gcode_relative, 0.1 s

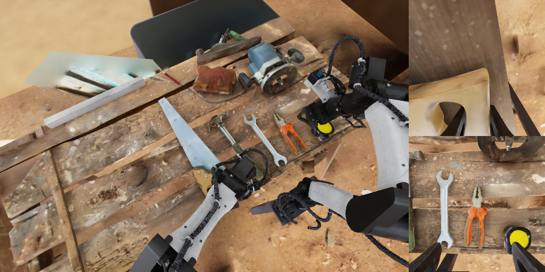R 221 -443 190, 42 0 -91, -1 -100 -1, 82. L 143 -75 22, -1 0 -100, -96 27 1, 27. Camera 103 23 784, 33 -19 -92, -50 -87 0

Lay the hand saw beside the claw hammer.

T1 G91 G1 X0.0 Y0.0 Z0.0 A0.0 B0.0 C0.0 S82.4
T2 G91 G1 X0.0 Y0.0 Z-0.3 A0.0 B0.0 C0.0 S0.0
